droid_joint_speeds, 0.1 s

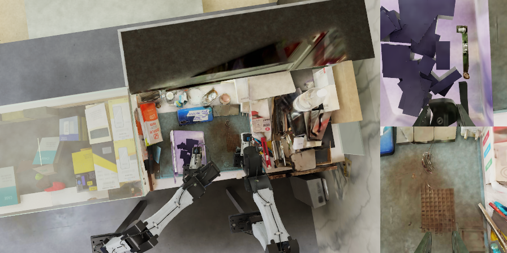R joints 2 81 42 -20 -1 9, 330 -294 76, 51 5 -86, -8 -99 -10, 24. L joints -59 133 108 -57 -11 -48, 276 -90 42, 24 -3 -97, -18 -98 -1, 30. Camera 401 -88 1298, 4 -1 -100, -15 -99 0

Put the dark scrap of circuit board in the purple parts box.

[0.00, 0.00, 0.00, 0.00, 0.00, 0.00, 0.75, 0.00, 0.00, 0.00, 0.00, 0.00, 0.00, 1.00]
